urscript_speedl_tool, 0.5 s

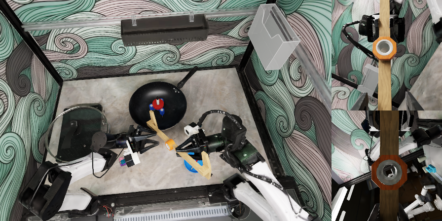R 31 638 224, -97 7 -22, 15 91 -39, 18. L -60 685 291, 98 -18 -2, 16 91 -39, 44. Camera 968, -2 86 52, 100 3 0

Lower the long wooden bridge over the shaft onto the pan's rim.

speedl(in_tool([0.000, 0.000, 0.000, 0.00, -0.01, -0.01]), a=5) # right
rq_move(254) # right
speedl(in_tool([0.000, -0.005, 0.027, 0.01, 0.01, 0.01]), a=5) # left
rq_move(132) # left
